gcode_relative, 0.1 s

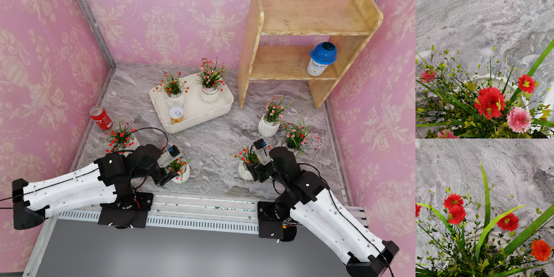R 159 -180 122, 59 44 -68, 61 -79 1, 66. L 117 133 108, 40 -54 -74, -82 -57 -2, 68. Camera -193 -15 902, 49 2 -87, 7 -100 1

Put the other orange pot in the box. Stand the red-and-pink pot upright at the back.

T1 G91 G1 X1.5 Y1.2 Z-2.2 A0.3 B-0.2 C0.0 S66.3
T2 G91 G1 X1.0 Y-2.0 Z-1.9 A-0.3 B-0.2 C0.0 S67.8
